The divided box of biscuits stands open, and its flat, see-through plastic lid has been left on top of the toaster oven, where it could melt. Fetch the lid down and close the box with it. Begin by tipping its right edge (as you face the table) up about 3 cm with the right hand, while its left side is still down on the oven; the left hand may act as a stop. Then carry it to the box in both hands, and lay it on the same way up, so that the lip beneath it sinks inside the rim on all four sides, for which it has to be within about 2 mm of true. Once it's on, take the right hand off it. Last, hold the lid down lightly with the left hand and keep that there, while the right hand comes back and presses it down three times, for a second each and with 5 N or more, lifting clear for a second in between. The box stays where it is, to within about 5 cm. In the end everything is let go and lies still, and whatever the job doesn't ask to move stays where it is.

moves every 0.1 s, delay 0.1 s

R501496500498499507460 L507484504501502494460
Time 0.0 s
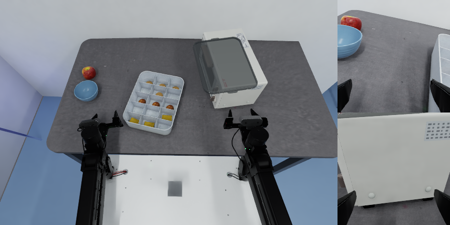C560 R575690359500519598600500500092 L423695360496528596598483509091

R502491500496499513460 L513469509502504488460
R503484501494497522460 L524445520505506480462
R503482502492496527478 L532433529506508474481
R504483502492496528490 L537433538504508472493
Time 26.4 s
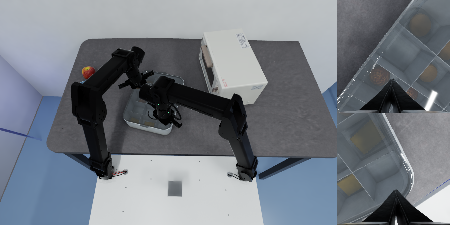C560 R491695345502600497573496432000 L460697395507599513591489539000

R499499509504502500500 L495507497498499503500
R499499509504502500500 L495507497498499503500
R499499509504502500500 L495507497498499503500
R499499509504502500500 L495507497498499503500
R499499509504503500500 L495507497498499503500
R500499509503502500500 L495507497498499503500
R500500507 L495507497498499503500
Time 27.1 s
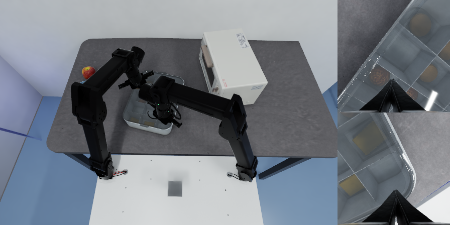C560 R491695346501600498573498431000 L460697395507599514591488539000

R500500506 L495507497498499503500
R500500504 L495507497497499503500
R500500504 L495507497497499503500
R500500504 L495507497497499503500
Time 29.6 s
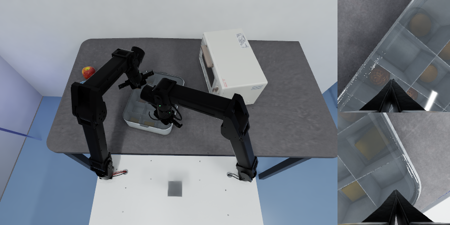C560 R491698347499600501572501431000 L460697395507599514591489539000

R501517499498500497500 L495507497498499503500
R501517499498500497500 L495507497498499503500
R501517499498500497500 L495507497498499503500
R501517499498500497500 L495507497497499503500
R501517499498500497500 L495507497497499503500
R501517499498500497500 L495507497498499503500
R501517499498500497500 L495507497498499503500
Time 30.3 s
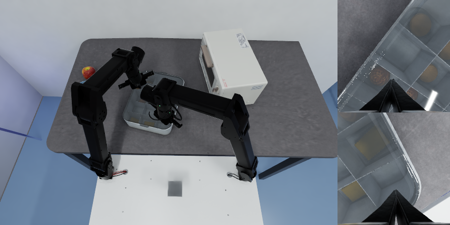C560 R491698347499600501572501431000 L460697395507599514591489539000

R501517499498500497500 L495507497498499503500
R501517499498500497500 L495507497498499503500
R500501499499500497500 L495507497497499503500
R500484500 L495507497497499503500
R500486499 L495507497497499503500
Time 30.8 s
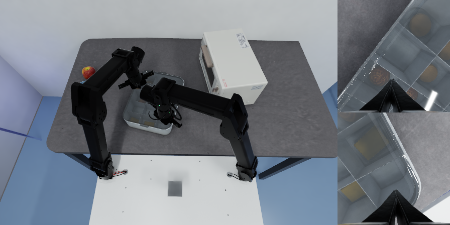C560 R490697348501600500572499430000 L460697395507599514591489539000

R502491498 L495507497498499503500
R503499497 L495507497498499503500
R501499498 L496507497498499503500
R501499498 L495507497498499503500
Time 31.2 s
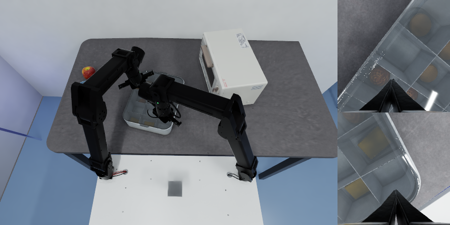C560 R490695348502600500572499430000 L460697395506599514591489539000

R500500498 L495507497498499503500
L495507497497499503500
L495507497497499503500
R500506498 L495507497497499503500
R500512498 L495507497498499503500
R501521498 L496507497498499503500
R501524499 L495507497498499503500
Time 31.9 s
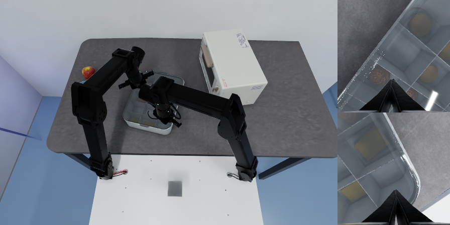C560 R491698347502600500572498430000 L460697395506599514591489539000

R500520499 L495507497497499502500
R501518499498500497500 L495507497497499502500
R501518499497500497500 L496507497497499502500
R501518498498500497500 L496507497498499503500
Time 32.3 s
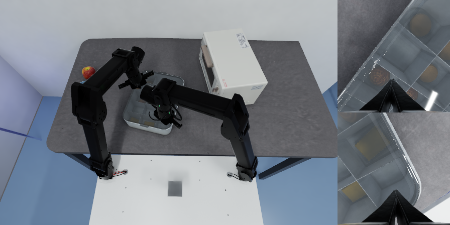C560 R491698347500600501572501430000 L460697395506599514591489539000

R501518498498500497500 L496507497498499503500
R501518499498500497500 L495507497498499503500
R501518499498500497500 L495507497497499502500
R501518499498500497500 L495507497497499502500
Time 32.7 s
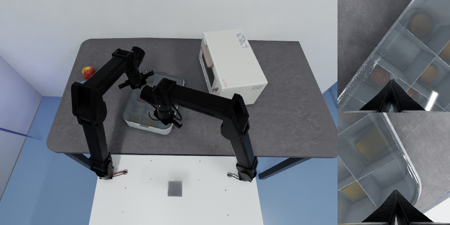C560 R491698347500600501572501430000 L460697395506599514591489539000

R501518499498500497500 L496507497497499502500
R501518499498500497500 L496507497497499502500
R501518499498500497500 L495507497497499503500
R501518499498500497500 L496507497498499502500
R500501499498500498500 L495507497498499502500
R500484499 L495507497498499502500
R500486499 L495507497497499503500
R501491498 L496507497497499503500
R503499497 L496507497497499503500
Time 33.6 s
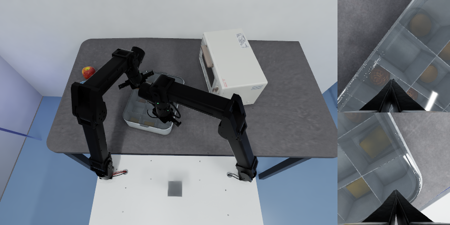C560 R490695348501600500572500430000 L460697395506599514591489539000

R501500498 L495507497498499502500
L495507497498499502500
L496507497497499502500
L496507497497499503500
